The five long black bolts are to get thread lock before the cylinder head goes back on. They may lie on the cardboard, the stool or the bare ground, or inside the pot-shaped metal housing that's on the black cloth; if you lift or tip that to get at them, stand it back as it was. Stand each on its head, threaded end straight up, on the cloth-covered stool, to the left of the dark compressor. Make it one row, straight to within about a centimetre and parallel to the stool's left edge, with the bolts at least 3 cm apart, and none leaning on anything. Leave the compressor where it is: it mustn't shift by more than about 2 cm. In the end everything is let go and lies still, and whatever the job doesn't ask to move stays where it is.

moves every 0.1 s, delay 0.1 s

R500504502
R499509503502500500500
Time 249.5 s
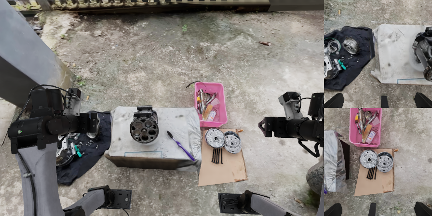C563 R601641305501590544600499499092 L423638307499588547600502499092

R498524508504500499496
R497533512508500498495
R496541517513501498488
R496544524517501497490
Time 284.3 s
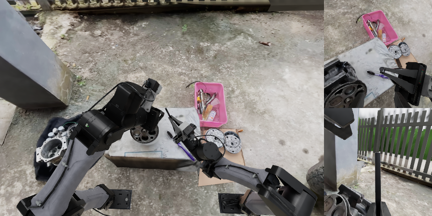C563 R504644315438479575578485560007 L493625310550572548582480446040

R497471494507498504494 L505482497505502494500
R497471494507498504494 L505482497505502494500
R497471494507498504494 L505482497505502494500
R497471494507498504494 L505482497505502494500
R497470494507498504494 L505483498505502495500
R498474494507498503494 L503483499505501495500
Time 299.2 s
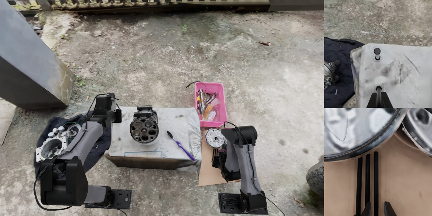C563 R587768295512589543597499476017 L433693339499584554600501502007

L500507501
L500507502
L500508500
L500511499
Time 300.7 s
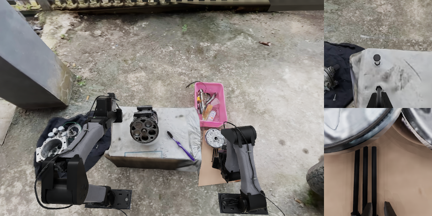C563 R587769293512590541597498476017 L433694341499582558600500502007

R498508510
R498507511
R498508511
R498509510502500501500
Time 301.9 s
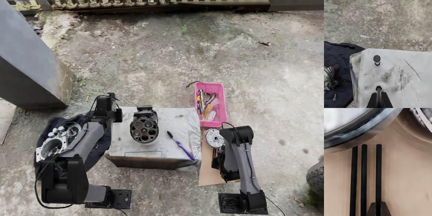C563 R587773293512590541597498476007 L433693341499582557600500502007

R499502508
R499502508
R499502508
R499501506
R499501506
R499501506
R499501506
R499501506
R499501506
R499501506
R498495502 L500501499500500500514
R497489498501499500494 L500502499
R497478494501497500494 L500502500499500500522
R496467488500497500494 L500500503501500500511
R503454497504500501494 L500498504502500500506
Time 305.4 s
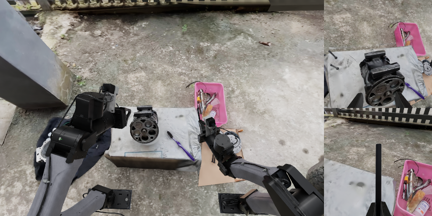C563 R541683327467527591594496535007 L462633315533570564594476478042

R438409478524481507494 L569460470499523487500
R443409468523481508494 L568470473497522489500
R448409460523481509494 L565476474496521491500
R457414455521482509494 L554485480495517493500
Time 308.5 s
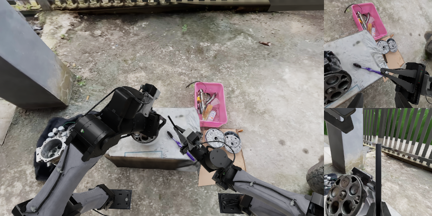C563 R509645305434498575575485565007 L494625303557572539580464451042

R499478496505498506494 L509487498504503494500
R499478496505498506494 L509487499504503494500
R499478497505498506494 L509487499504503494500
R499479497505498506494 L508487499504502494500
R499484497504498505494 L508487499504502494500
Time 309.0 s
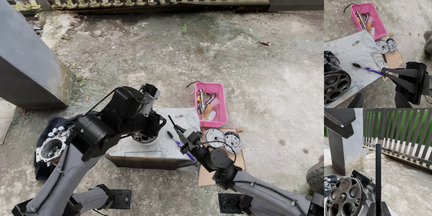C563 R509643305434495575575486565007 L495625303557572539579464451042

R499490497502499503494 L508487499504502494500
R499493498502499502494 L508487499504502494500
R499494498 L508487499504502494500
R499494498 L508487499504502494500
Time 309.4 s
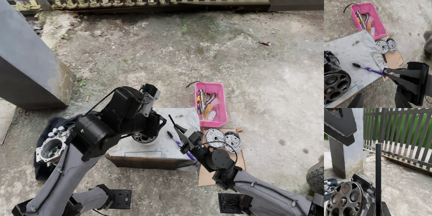C563 R509641305434493575575486565007 L495625303557572539579463451042

R499494498 L508487499504502494500
R499497499500499501494 L513497503500502497500
R500500500500500500494 L518508506496501500500
L522512509495500501500
L524514511494500501500
L522511510494499500500
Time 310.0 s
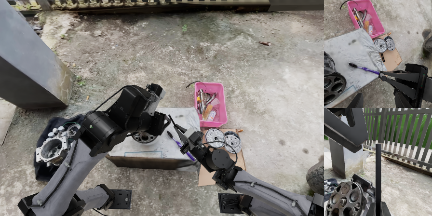C563 R509641305434492575575486565007 L499628304557574535579462452042

L520505509496498499500
L517504507497499499500
L514507506498500500500
L511508507498500501500
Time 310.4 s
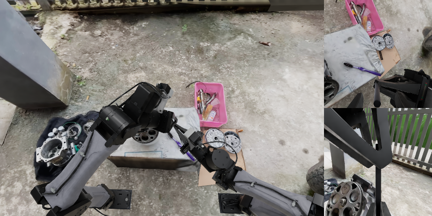C563 R509641305434492575575486565007 L505631306556577531579460454042

L511508507
L509504506
L507501504
L504498505
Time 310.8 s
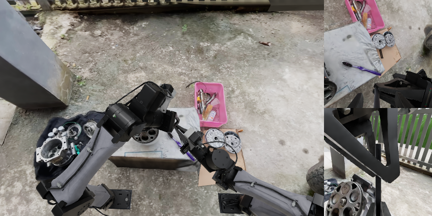C563 R509641305434492575575486565007 L506634306555578529580460455042

L503497505
L503497505
L503497505
L503498505
L503499505
L502499505
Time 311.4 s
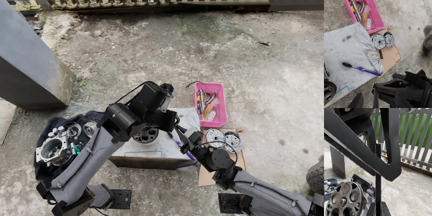C563 R509641305434492575575486565007 L507633307556578529580460455042

L502499504
L502499504
L503499504
L502499504
L502500504
L502500504
L502500504
L502500503
L502500503
L502500503
L502500504
L502500504
L502500504
L502500504
L502500504
L502500503
L502499503
L502499503
L502499503
L502499503
L500500502501500500460
L498501500500501501460
L498501500500501501480
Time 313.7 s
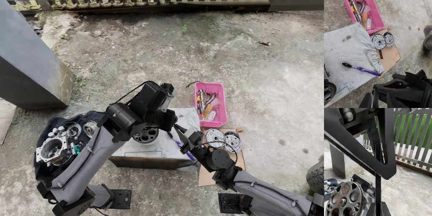C563 R509641305434492575575486564007 L506634307555578530581461456007

L500501498500502500494
L500501498500502500494
L501501498500502500494
R499501500499499500522 L501501498
R499501500500499500522 L500501498
R499501500500499500517 L500501498
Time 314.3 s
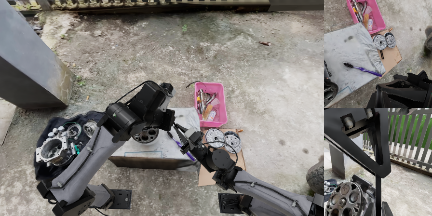C563 R509641305434492575575486565019 L506634307555578530581461456007

hold
L500501498
hold
R500502501
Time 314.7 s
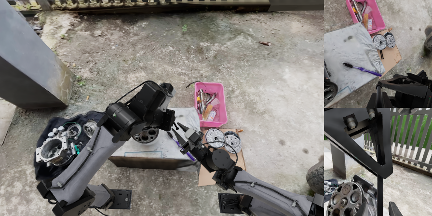C563 R508641304433492574574486565028 L506634307555578530580460456007

R500502501
R503502498
R506503495
R516506487500500501500 L496499501500499500494
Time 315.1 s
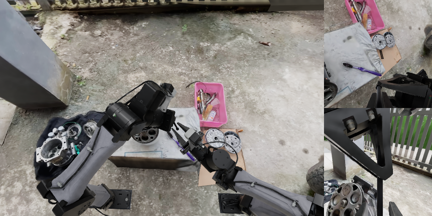C563 R509640304433491574574486565028 L507634307555578529580461454007

R526510479 L492497503500497499494
R536526483497503499500 L476493508502493499494
R541537492495506498500 L460488513504489498494
R545554513490512496500 L438485516508483498494
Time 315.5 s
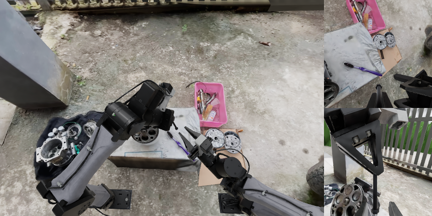C563 R517639297434486574575487565028 L502635309554579531582461458007

R549564529486517496500 L427481514511481498494
R552568538482520497500 L421483513514479499494
R552570537481520497500 L420486515515478501494
R551575534478520497495 L420496517515477504494
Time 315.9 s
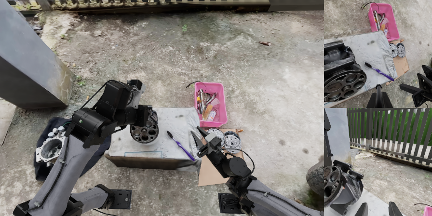C563 R531652306446495584584490553028 L481632312548575545588461472007

R551578530477520498495 L421502519514476506494
R550580525476520499495 L422511519513477509494
R551581521476520500500 L424516520512478512494
R551581514475520501500 L431528520509481515494
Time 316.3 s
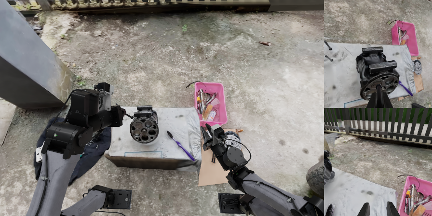C563 R548676318466517593594497535022 L453637316528573562595468494007

R551579508475520501500 L437537520507484516494
R549579500475520502500 L449550520503490517494
R548581494475520502500 L458556520500494518494
R547583486474520502495 L472559521497499517494
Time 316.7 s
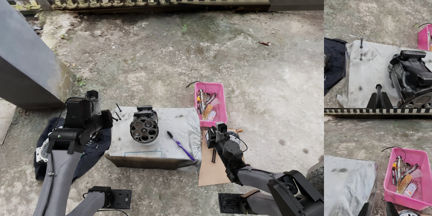C563 R561698322483539590598504517022 L437656319511578561598482506007

R546582480474520502495 L480564523494502517494
R544579472474519501500 L486566522493502514494
R541578466474519501500 L490564518494503513494
R537576460474518500500 L493549514499501509494
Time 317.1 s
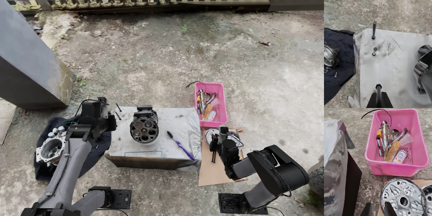C563 R571719319494558581600507503018 L434677322504585552600493503007

R534575455474518500500 L495538513503501507494
R531571453475517499500 L495522512505500505494
R529568453476516498500 L495512512506499504494
R525563459479514497500 L495503511505498504494
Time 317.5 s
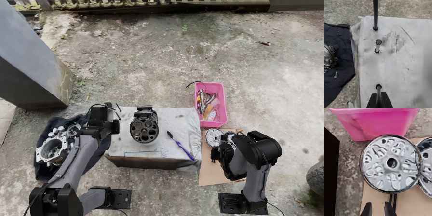C563 R578743307502578563599507489018 L434690323502587550600497501007

R522561463481512496500 L495501508503498504494
R519553470485510495500 L496501505502498504494
R517546475488508495500 L496502503501498503494
R516532478491507495500 L496502503501498503494
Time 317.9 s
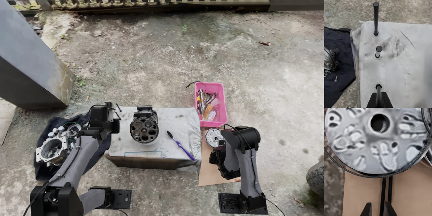C563 R580762301506587550598504482018 L434690325501585552600498500007

R516522478492506495500 L496503502500498503494
R516513478493506495500 L496503502500498503494
R516511476492506495500 L496503502500498503494
R516511475492506495500 L496503502500498503494
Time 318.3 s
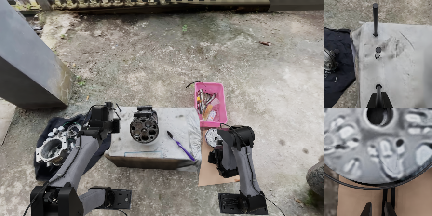C563 R580765303506586550598505481018 L434690325501585553600498500007

R516511474491505495500 L496503502500498503494
R517511473491505495500 L496503502500498503494
R517511473491505495500 L496503502500498502494
R516511473491505495500 L497502501
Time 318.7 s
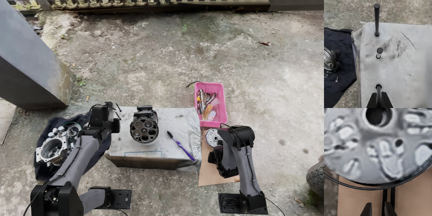C563 R580765303506586550598505481018 L433690325499585553600500501007

R516511473491505495500 L498501500
R517511473491505495500
R517511473491505495500
R516511473491505495500
R516511474491505495500
R516511474491505495500
R516511473491505495500
R517511472491505495500
R517511473491505495500
R516511474491505495500
R516511474491505495500
R517511473491505495500
R517511472491505495500
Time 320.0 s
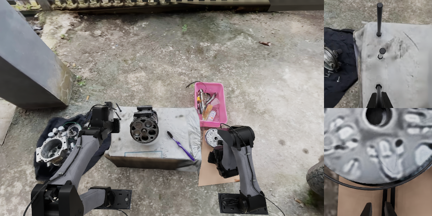C563 R580765303506586550598505481018 L433691325499585553600501502007

R517511473491505495500
R516511474491505495500
R516511474491505495500
R516511473491505495500
R517511472491505495500
R517511473491505495500 L500502499
R516511473491505495500 L500505498499500501494
R516511474491505495500 L500507496498500501494
R516511473491505495500 L500507496
R516511473491505495500 L501509498
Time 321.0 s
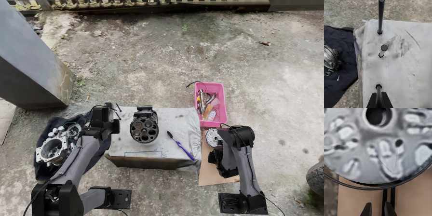C563 R580765303506586550598505481018 L432692324498586552600501502007

R517511473491505495500 L501510499
R516511473491505495500 L501508501
R516511473491505495500 L501508502
R516511474491505495500 L501508502
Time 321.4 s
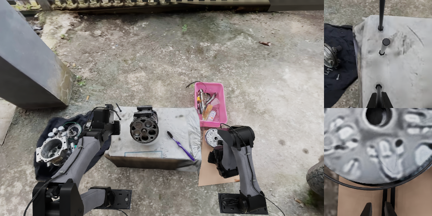C563 R580765303506586550598505481018 L432694324498586551600501502007

R516511473491505495500 L501507502
R517511473491505495500 L501509501
R517511473491505495500 L501512499
R516511473491505495500 L501512498
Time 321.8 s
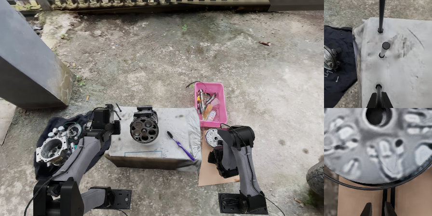C563 R580765303506586550598505481018 L432695325498585553600501502007

R516511473491505495500 L500500500500500500494
R516511473491505495500 L500500500
R516511473491505495500
R516511473491505495500
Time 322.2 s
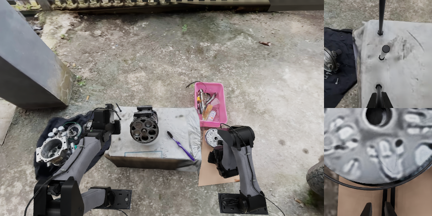C563 R580765302506586550598505480018 L432695326498584554600501502007

R515509476492504495500
R512506480493503496500
R509504484494502497500
R507503485495501498500
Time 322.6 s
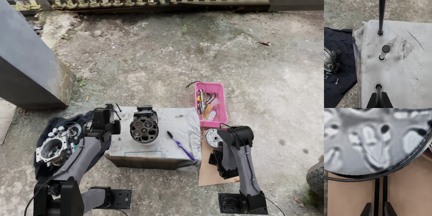C563 R582767300510588547597502477018 L432695326498584554600501502007

R506503486495501498500
R506503486495501498500
R505503487496501498500
R505503487496501498500
R505503487496501498500
R504502487496500499500
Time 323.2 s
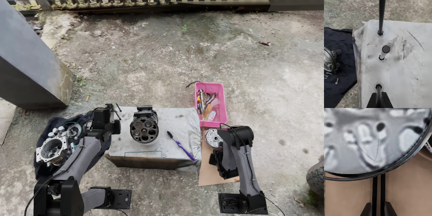C563 R583767299510588547597501477018 L432695326498584554600501502007

R504502488496500499500
R504502488496500499500
R504502488496500499500
R504502488496500499500
R504502488496500499500
R503502489496500499500
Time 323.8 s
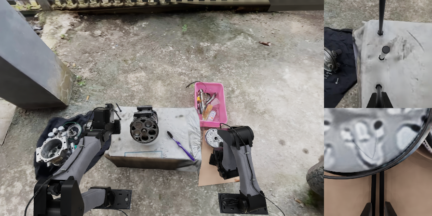C563 R583767299511588546597501476018 L432695326498584554600501503007

R502502492497500499500
R501502495
R500502496
R500502496
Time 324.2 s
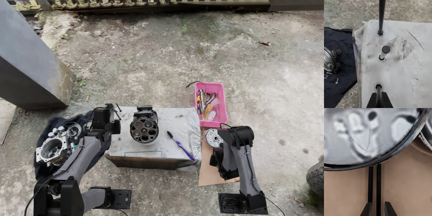C563 R584767297511589545597500476018 L432695326498584554600501503007

R500503499499500500493
R499505502500500500493
R499506502
R499507503500500500500
R498504507
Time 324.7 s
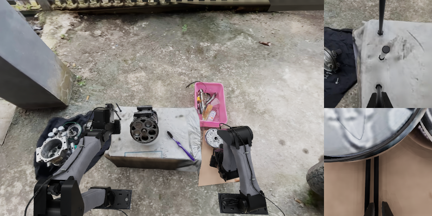C563 R584769295512590542597499476011 L432695326498584554600501503007

R497502509
R497501509
R497501508
R497501508
R497500508
R497501508
R497501508
R497500508
R497500508
R497500508
R498501508
R497501508
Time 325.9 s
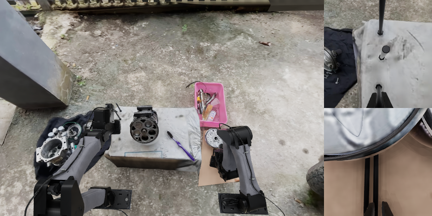C563 R584769296512590543597499476011 L432695326498584554600501503007

R498500506
R498500505
R498500504
R498500504
R498500504
R498500504
R498500504
R499500504
R499500504
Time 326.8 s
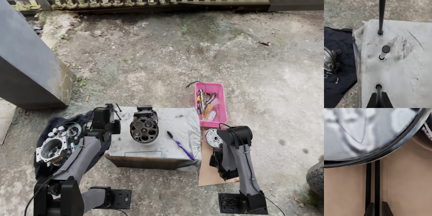C563 R584770297511589544597499476011 L432695326498584554600501503007

R500500502
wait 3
R500502498499499499500
R501504496498499499500
R501505496
R502506496
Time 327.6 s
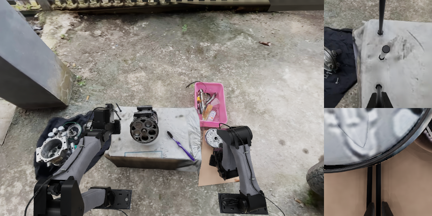C563 R584770297511589544597499476011 L432695326498584554600501503007

R501506496
R501506497
R500506498
R500506499
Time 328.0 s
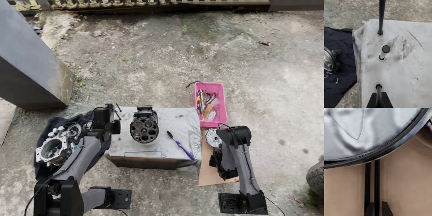C563 R584772296512590542597499476011 L432695326498584554600501503007

R500505499
R500504500499500500500
R500502500
R500502500
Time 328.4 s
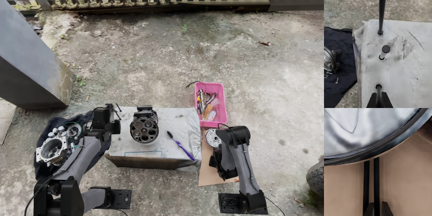C563 R584773296512590542597498476011 L432695326498584554600501503007

R500502499499499500489
R500502499499499500489
R500502499499499499493
R500502500499499499494
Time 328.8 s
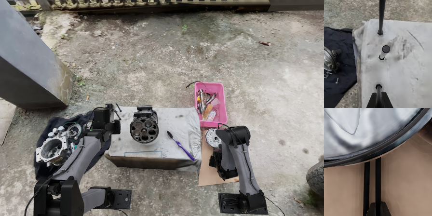C563 R584773296512590542597499476007 L432695326498584554600501503007

R500502499499499500494
R500502499
R500502499
R500502500
R500502499
R500502499
R500502499
R500502499
R500502499
R500502499
R500502499
R500502498
R500502497
R500502497
R500502497
R500502497
R500502497
R500502497
R500502497
R500502497
R500502497
R500502497
R500502497
R500502497
R500501497
R500501497
R499496494 L500501499500500500514
R498491491499498500494 L500502499
R496482485498496500494 L500502499499500500522
R495472476497494499494 L500500502501500500511
R498460478499496500494 L500499503502500500506
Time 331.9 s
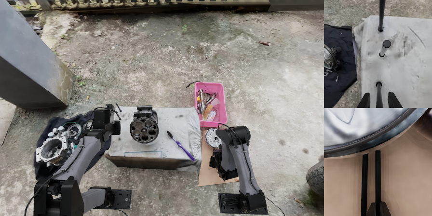C563 R585772292512591539597497477007 L432696324498586552600501503027

R497451492505498502494 L500498505
R509450516512506503494 L500494504503500500500
R521453529516512503494 L500491504503500500500
R530454544519514501494 L500482501503500500500
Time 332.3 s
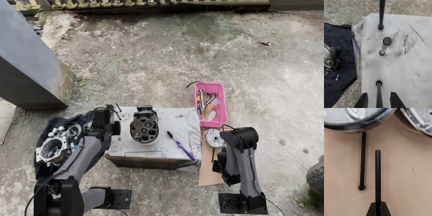C563 R586760288513591539597497476007 L432696324498586551600501503030

R531452551521512500494 L501473500504500500500
R514444554523502498494 L501457499506500500500
R499439553524494496494 L501443499509500500500
R478435548524485496494 L503433497512500499500
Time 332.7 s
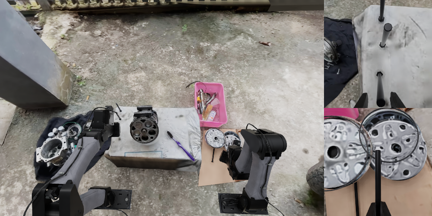C563 R596745304519581556593503464007 L432691321497587548600501503030

R464434542524480495494 L505431493512500498500
R451434531523476495494 L510430490513502495500
R447434524523476496494 L514429490515503493500
R444433518523476497494 L523428490517505491505
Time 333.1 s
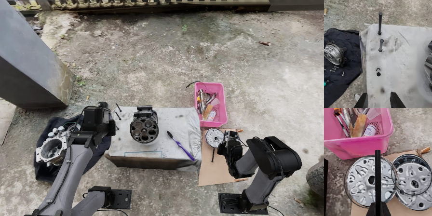C563 R585729314510569572599503483007 L433675318498583556600500503030

R443431515524477498494 L531428490517508489505
R442431510524478499494 L540430491515512488505
R441430506524478500494 L545432492514514487500
R441427504524479502494 L551437492511516487500
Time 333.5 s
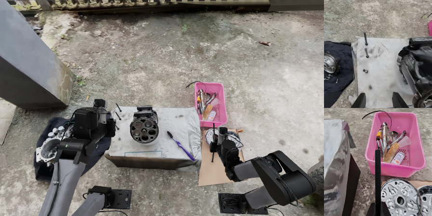C563 R565710318489552584599500513007 L443654314512574566599491492036

R440423504525480503494 L554440491508517486500
R438418503526481505494 L557443491506518486505
R437414502527481506494 L558447492503519486505
R439411498526482507494 L560454491500520487500
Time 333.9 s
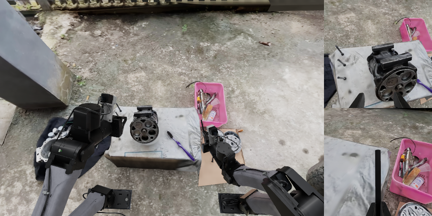C563 R546694318470538587594496535007 L460639311532569564594481473041

R441408495526484508494 L560456490499520488500
R441405491526484510494 L559455488499519488500
R443404488525485510494 L558454487499518487500
R447403485524486511494 L553461489498516488500
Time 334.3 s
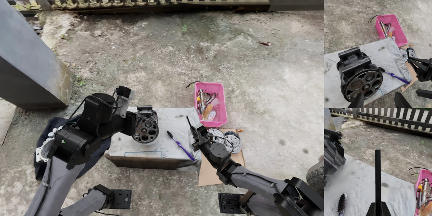C563 R529677316454523586587491549007 L476629309548569554587473458041

R449400483524487512494 L548468491497515490500
R456402481522489513494 L538481495497512493500
R462407480521490513494 L531488497497509494500
R475422483517493512494 L521492498498506495500
